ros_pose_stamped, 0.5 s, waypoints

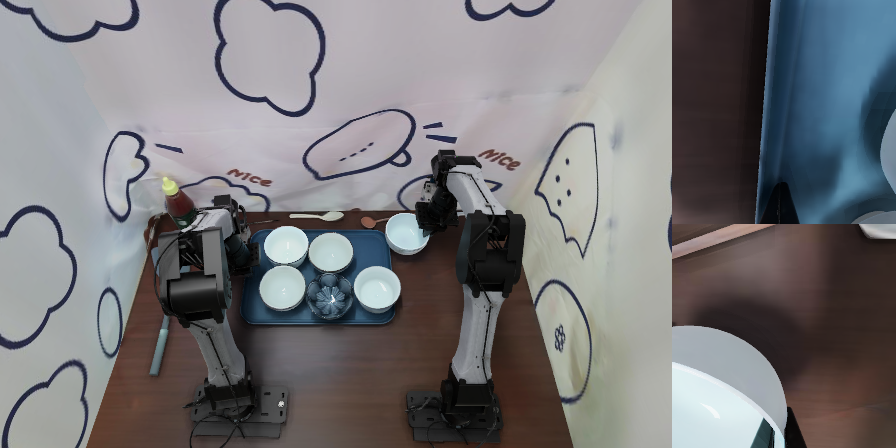R 420 -206 71, -2 9 -100, 0 -100 -9, 7. L 313 254 16, 1 -17 -98, 14 -97 17, 0. Camera -156 43 925, 57 -1 -82, 2 -100 2
right_pose: {position: {x: 0.4198, y: -0.2062, z: 0.0705}, orientation: {x: -0.999, y: -0.002, z: 0.011, w: 0.047}}
right_gripper: {position: 0.0072}
left_pose: {position: {x: 0.3130, y: 0.2545, z: 0.0161}, orientation: {x: 0.994, y: 0.073, z: -0.001, w: 0.087}}
left_gripper: {position: 0.0000}

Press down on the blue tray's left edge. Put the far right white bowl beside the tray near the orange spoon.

right_pose: {position: {x: 0.4199, y: -0.2062, z: 0.0710}, orientation: {x: -0.999, y: -0.002, z: 0.011, w: 0.047}}
right_gripper: {position: 0.0000}
left_pose: {position: {x: 0.3129, y: 0.2711, z: 0.0072}, orientation: {x: 0.994, y: 0.076, z: 0.000, w: 0.072}}
